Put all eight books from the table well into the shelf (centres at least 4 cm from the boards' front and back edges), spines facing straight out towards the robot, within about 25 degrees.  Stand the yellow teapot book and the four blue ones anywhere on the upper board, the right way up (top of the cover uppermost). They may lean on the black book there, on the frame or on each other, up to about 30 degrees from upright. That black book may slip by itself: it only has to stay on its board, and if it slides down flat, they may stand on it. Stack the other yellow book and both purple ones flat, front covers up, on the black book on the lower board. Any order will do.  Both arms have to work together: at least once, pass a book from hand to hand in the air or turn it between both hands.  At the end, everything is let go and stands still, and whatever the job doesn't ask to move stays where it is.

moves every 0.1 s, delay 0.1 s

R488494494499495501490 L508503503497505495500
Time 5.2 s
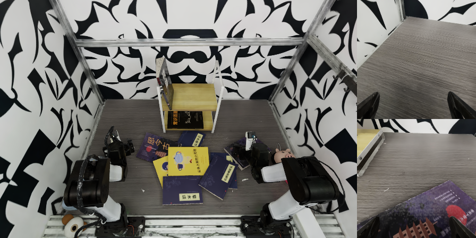C552 R588710373498549587600497504091 L422705372469542585594503533091

R477488487498490503490 L516506506493510490500
R466483481497486504485 L523505508491514485500
R460483477496483505490 L526500509491516482500
R458491472493483506486 L527499504491516480493
R459498468490483506491 L529501498489516479493
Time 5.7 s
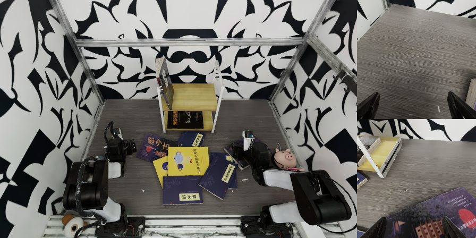C552 R579702369485547587599500517070 L428707375485553584597494521090

R459501466489484506487 L531501491487516478494
R460501465488485506491 L531498488487516478500
R473504474490489505495 L523496490491511483500
R474504474490490505492 L523495486490511483500
R472502472489489505492 L525493482489512482500
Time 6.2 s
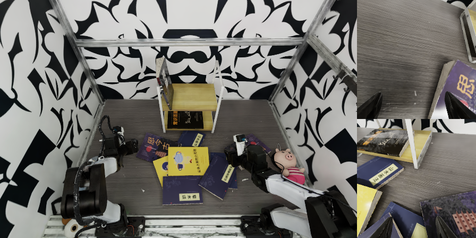C552 R565700359467553578594508534054 L436708372512565575596474508083

R475498477492491505495 L520490487492509486500
R474495476492490505492 L521486483492510485494
R473495474492490506492 L524486476490512483494
R476494480494492505495 L519488480492509486500
R476493478493491505492 L522485474491511486500
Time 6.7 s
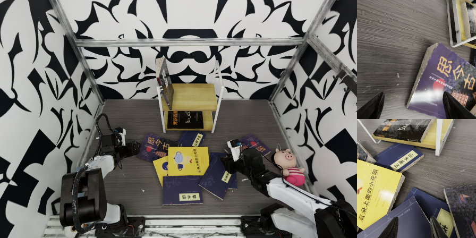C552 R555701348454559566587517545041 L444706365533570563590456502078

R475494475492491505493 L525485468490512485500
R478493479493492505500 L520485472492511487500
R479493477494492505492 L521484469492511487492
R480495477493492505492 L523485464491512487492
R479495476493492505500 L523485464492512487500
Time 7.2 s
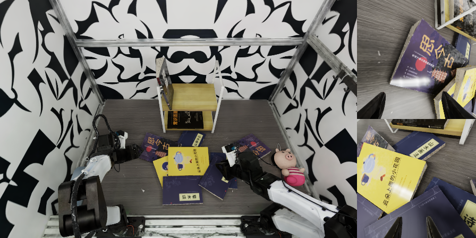C552 R548702339446563556582524552027 L450703354549571550583444499071

R480497475492492505493 L524485461492512487495
R481499473492492505493 L525486459491513486495
R482499474492492505500 L525486459492513487500
R483501472492491504492 L526488457491513486495
R485505469491491504492 L527489455492514485495
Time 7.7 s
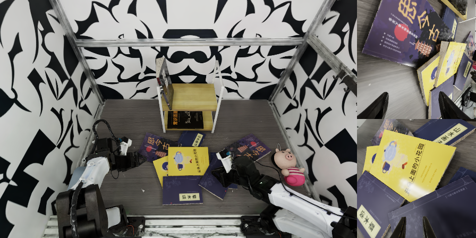C552 R541702330438565544575532558017 L458700340564569535575434495065

R487506470491492503500 L526491457492513486500
R488509468490491503500 L528495455491514484494
R489512467489491502500 L531498453489515483494
R491511471491492502500 L528498460490513485500
R492513472491493502494 L529501460489513483495
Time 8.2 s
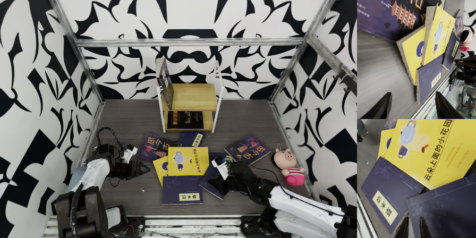C552 R537705320433567532568539562013 L464700329575563520565425491057

R492514474491494502494 L531503460488514482495
R493510480494495502500 L525502467490510484500
R493511485495496503496 L525503470490509484495
R492511488497496503500 L525504473491508484495
R493509490497497503500 L521503478491507486500
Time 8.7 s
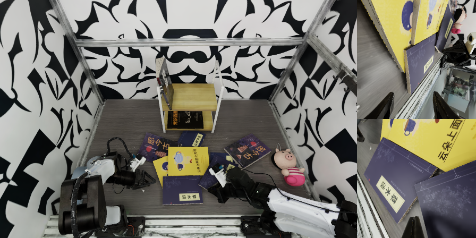C552 R535711312432570522565544562000 L473704317585553500553416493050

R493508494499497503500 L518506483494504488500
R492506498500498504500 L516506491497502490500
R493507498501498504500 L515508491497502491500
R493505498501498504500 L513508494496500492500
R492502499501498505500 L510506498497498494500
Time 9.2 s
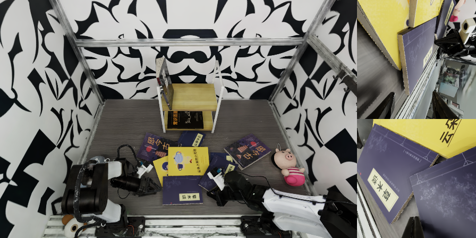C552 R535717310432571519565546561000 L479710311588546490545411494048

R492500500501498504500 L509504498497498495500
R493499499501498504500 L507502499497498495500
R494500499501498504500 L506502499496498495500
R495502498501499503500 L505502497496498495500
R496504497 L504502495496499495500
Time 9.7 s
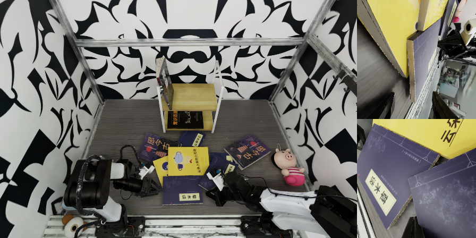C552 R534719311430569520564547562000 L480714312589544491544410494048

R497505497 L504504495496499496500
R499505498 L503504495496500497500
R501505497 L501504494497500499500
R503506496 L500504493
R503506496 L500504493497501501500
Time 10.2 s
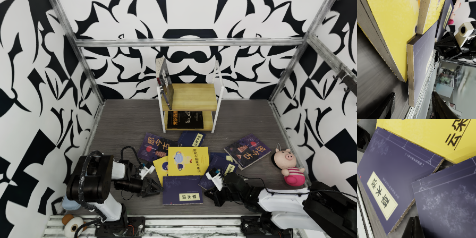C552 R532719311428567520562547563000 L481714312592540492539408495048

R503506496 L499504493497501502500
R503506495 L499504493497501502500
R503506495 L499504493497501502500
R504506495498499498500 L499504493497501502500
R504506496498499498500 L499504494497501502500
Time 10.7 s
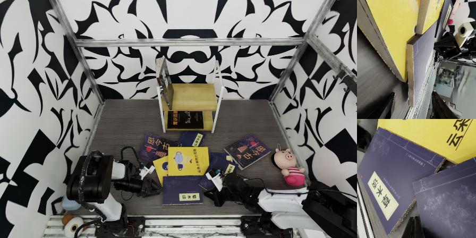C552 R532719311428566520561548563000 L481714312592539492539408496048

R504506497498499498500 L499503494498501502500
R504505497498499498500 L499503495
R504505497498500497500 L499503495
R504505496498499497500 L499503496
R504505497498500497500 L499503497
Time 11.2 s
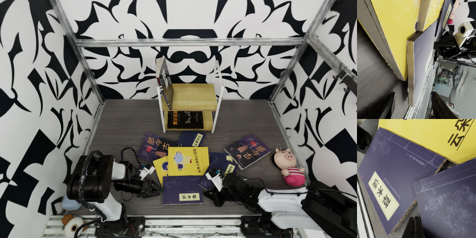C552 R532719311427566520561548563000 L481714311592539492539408497047

R504504498 L499503497
R503504497 L499503497
R503504498 L499503498
R503504498 L499503498
R503504498 L499503498
R503504498 L499503498
R503504499 L499503498
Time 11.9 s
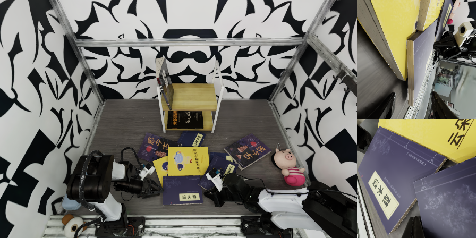C552 R532719310428566520561548563000 L482714311592539492538408497047

R503504499 L499503498
R502504499 L499503498
R502504499 L499503498
R502504499 L499502498
R502504499 L499502498
R502503499 L499502498
R502503499 L499505498
R503504499 L499508498
R503504499 L499509498
R502504499 L498509498
R502504498 L498509499500501503500
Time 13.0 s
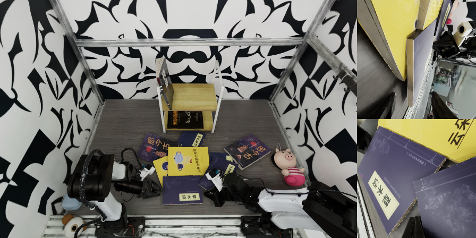C552 R532719310428566520561548563000 L482714311593537492537407498047

R502504499 L497509499500501504500
R503504499 L497509500500501505500
R502504499 L497509500501501505500
R503504499 L497509500500501505500
R503504499 L497509500500501505500
R503504499 L497509500500501505500
R502504498 L497509500500501505500
R502504498 L497509500500501505500
R503504499 L497509500501501505500
R503504499 L497509500500501505500
R502504499 L497509500500501505500
R500502498 L502506499500501505500
R498499499 L508503499500501505500
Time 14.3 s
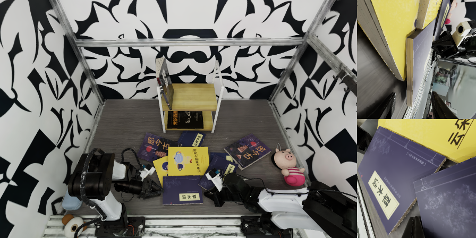C552 R532719310428566520561548563000 L482714310593536491536407498047

R497497499 L513503499501501505500
R495495499 L515503502500499505500
R495497499 L516500507500497503500
R495499501 L516498509499496503500
R495498502 L517494511499495502500
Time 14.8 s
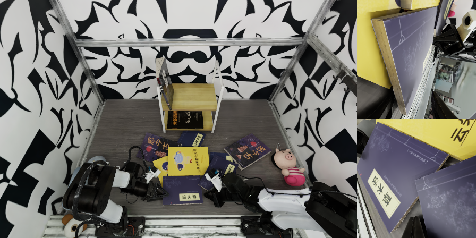C552 R532719310430569518562547563000 L488715307591539487539408495047

R495498502 L519490511499495501500
R495496503502500503500 L521483511500495500500
R495496503502500503500 L523477511500495499500
R495496503502501503500 L517476512500495496482
R496496503 L511474513500496491482
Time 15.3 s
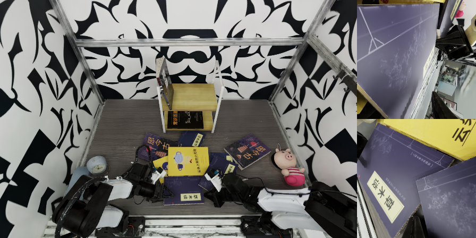C552 R532719309429568518562547563000 L495714306587547488547412497040

R497497502 L506475511500498489477
R497498501 L505474509501500487486
R498500501 L505472507502501486477
L506470505503502485484
L505475504502502489489
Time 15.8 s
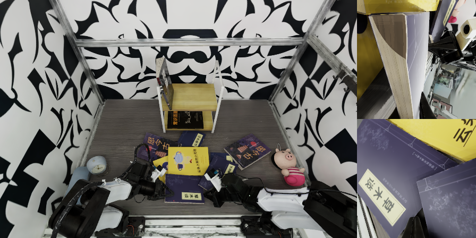C552 R531719309429568518562548563000 L496708308592538490538407499007

R498498501 L501487504501500496494
R506488501 L502479503501500496494
R514477501 L501472503501500496494
R519466503 L502466504501501496495
R517458505502499503500 L503462505501501495495
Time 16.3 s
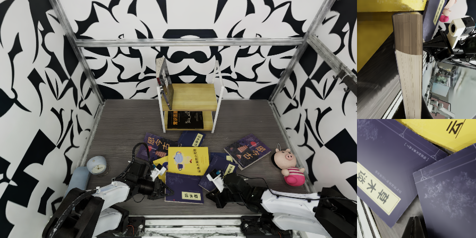C552 R537717308432571518565547560000 L495706307591540491540408500007

R505464505503497504500 L504466505501502494495
R495470505504496506500 L505470504502503492495
R488477506505496507500 L506474504503503491495
R485476509507497509500 L506474505504503491495
R482472514509498511500 L507473507506503490495
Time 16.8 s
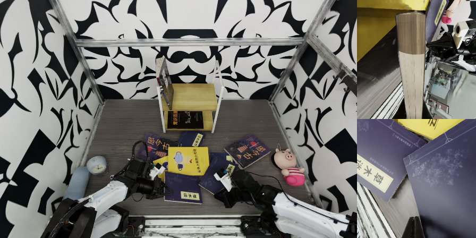C552 R543715306436576514567546558000 L494704307590543490543410504007

R480469516510498512500 L507473507506503490495
R481471516510499511500 L507475506505503490495
R482475515509499510500 L506479503503503491495
R487482512508500508500 L505482502503503492495
R491488509505500506500 L504486501503503493495
